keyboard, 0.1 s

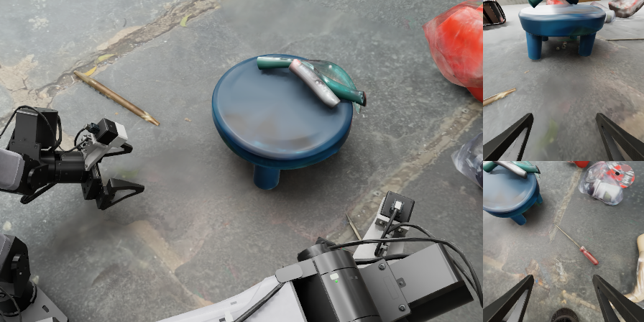R 154 618 256, 26 79 55, 90 0 -43, 87. L -206 809 549, 84 46 30, 34 -1 -94, 92. Camera 856, 0 82 57, 100 0 0

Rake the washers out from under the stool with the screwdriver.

R> d7 f11 s3 i1 q2 x1
